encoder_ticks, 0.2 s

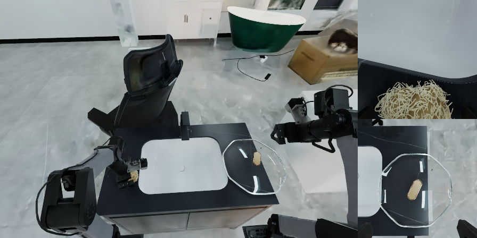R joints -13 75 100 -85 -6 -11, 272 -349 313, 50 1 -87, 1 -100 -1, 92. L joints 0 95 54 -47 12 76, 275 282 18, 3 -20 -98, -97 -24 2, 92. Camera -62 64 808, 66 -4 -75, -6 -100 0
1901,2905,3185,1085,1977,1920,92,2053,3127,2665,1515,2188,2916,92

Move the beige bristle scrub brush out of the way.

1901,2905,3185,1085,1977,1920,92,2054,3129,2665,1520,2186,2917,92
